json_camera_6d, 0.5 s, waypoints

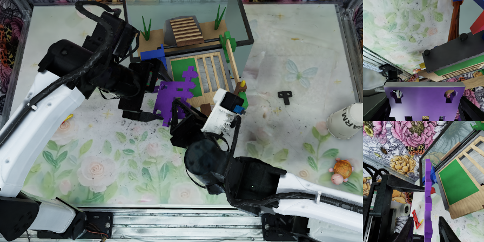R 2 -29 620, -37 -75 54, 64 22 74, 33. L -44 -51 655, 63 23 74, 23 -97 10, 86. Camera 844, -2 -34 -94
{"right": {"position": [0.002, -0.029, 0.620], "rotation": [0.672, -0.622, -0.402, 0.642, 0.217, 0.736], "gripper": 0.033}, "left": {"position": [-0.044, -0.051, 0.655], "rotation": [-0.741, -0.107, 0.663, 0.232, -0.967, 0.103], "gripper": 0.086}}

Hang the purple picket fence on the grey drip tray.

{"right": {"position": [0.003, -0.030, 0.619], "rotation": [0.676, -0.616, -0.404, 0.642, 0.223, 0.734], "gripper": 0.000}, "left": {"position": [-0.044, -0.052, 0.655], "rotation": [-0.742, -0.108, 0.662, 0.232, -0.967, 0.102], "gripper": 0.045}}
